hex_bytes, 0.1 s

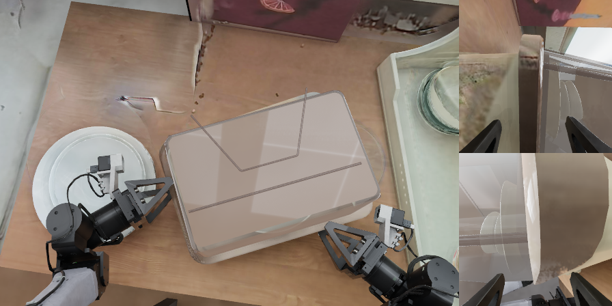R 183 766 53, -75 9 65, 5 99 -9, 74. L -118 768 133, 84 10 53, 8 -99 6, 70. Camera 896, 0 97 25, 100 0 0

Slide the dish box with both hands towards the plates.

80281F8008097FF8023158067DC8048008008003A2
